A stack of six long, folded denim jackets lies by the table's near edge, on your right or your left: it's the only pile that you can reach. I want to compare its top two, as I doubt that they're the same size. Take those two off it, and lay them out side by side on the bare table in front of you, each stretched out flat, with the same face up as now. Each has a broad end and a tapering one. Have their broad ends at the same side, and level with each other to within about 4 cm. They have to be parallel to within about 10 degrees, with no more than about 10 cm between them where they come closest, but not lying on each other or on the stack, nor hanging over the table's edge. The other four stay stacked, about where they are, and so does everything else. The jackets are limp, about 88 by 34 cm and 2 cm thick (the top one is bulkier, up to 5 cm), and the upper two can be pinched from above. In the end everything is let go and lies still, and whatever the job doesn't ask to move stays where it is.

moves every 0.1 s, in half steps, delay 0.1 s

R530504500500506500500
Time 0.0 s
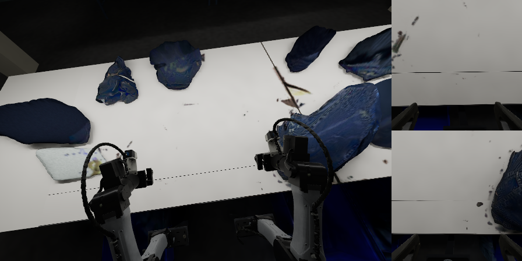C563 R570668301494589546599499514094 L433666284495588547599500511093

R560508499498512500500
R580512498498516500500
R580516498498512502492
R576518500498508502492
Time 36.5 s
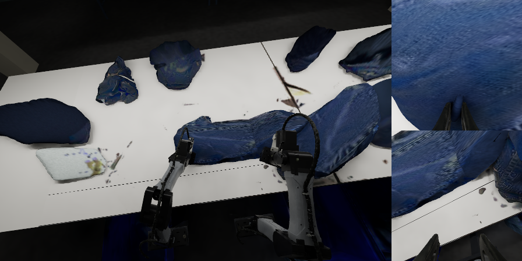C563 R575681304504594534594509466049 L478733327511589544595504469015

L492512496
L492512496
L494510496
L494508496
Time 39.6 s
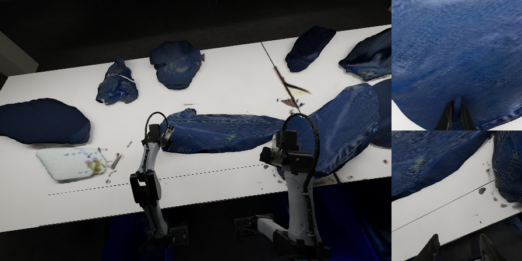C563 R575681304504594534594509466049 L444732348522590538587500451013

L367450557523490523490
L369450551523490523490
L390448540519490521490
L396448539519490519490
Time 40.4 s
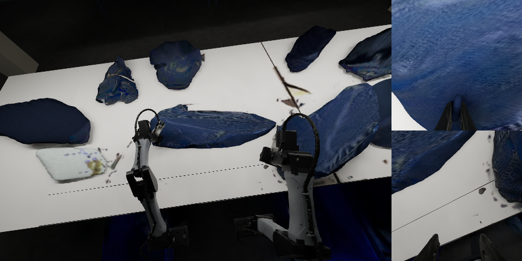C563 R575681304504594534594509466049 L427733358515588544586510450013

L413446523517488517490
L415446522515488517490
L415446522515488517490
L415444522515488517490
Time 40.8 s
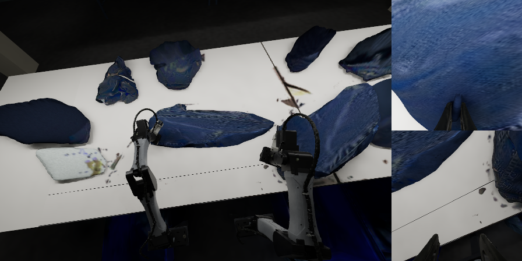C563 R575681304504594534594509466049 L424734359513588545586513450013

L415444520515488515490
L421444516515488515490
L425444514515486515490
L431444512515486513490
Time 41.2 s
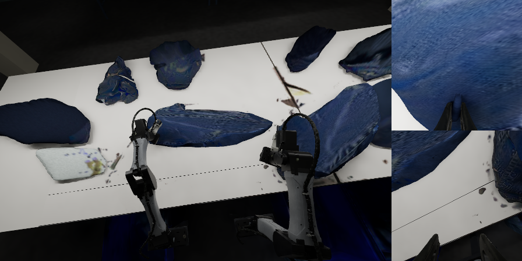C563 R575681304504594534594509466049 L422734361512588546586514450012

L431444512513486513490
L431444512513486513490
L431444512515486513490
L435450511513488513490
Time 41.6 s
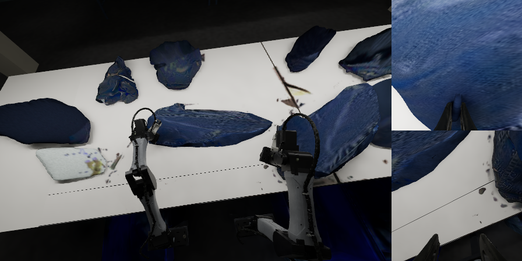C563 R575681304504594534594509466049 L420733361511588547586515451012

L451458509511490511490
L471460511510492509490
L493464512508496504490
L509470511508500500490
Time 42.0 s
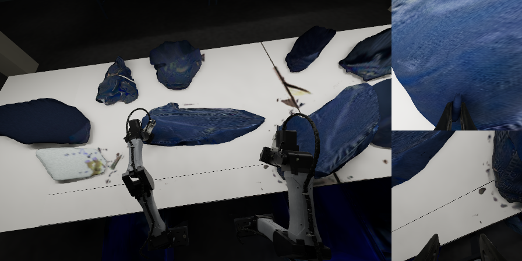C563 R575681304504594534594509466049 L412731361505587549587521456012

L514472509506502498490
L516476509506502498490
L514478509506502498490
L514482507
